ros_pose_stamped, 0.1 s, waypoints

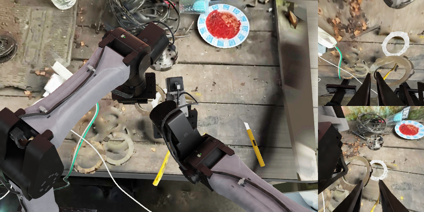R 299 -29 127, 72 21 -66, 20 -97 -9, 36. L 317 54 118, 0 0 -100, 10 -99 0, 14. Camera 48 -23 811, 35 2 -94, 7 -100 0
right_pose: {position: {x: 0.2990, y: -0.0293, z: 0.1269}, orientation: {x: -0.907, y: -0.074, z: -0.406, w: 0.084}}
right_gripper: {position: 0.0362}
left_pose: {position: {x: 0.3174, y: 0.0542, z: 0.1179}, orientation: {x: 0.999, y: 0.051, z: -0.002, w: 0.002}}
left_gripper: {position: 0.0135}

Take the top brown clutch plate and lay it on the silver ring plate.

right_pose: {position: {x: 0.3062, y: -0.0250, z: 0.1410}, orientation: {x: -0.898, y: -0.061, z: -0.426, w: 0.095}}
right_gripper: {position: 0.0358}
left_pose: {position: {x: 0.3162, y: 0.0525, z: 0.1180}, orientation: {x: 0.999, y: 0.054, z: -0.001, w: 0.004}}
left_gripper: {position: 0.0000}
